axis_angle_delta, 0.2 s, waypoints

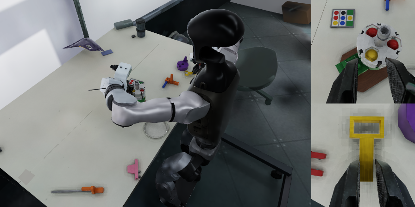R 185 -365 27, 43 25 -87, 51 -86 0, 13. L 304 54 208, 14 -70 -70, -98 -20 0, 27. Camera -109 506 825, 34 -54 -77, -84 -53 0

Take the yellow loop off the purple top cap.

right position: -0.4 0.1 -0.2; rotation: -0.13 0.88 0.45 0.9; gripper: 0.0
left position: 0.0 0.0 0.0; gripper: 2.7
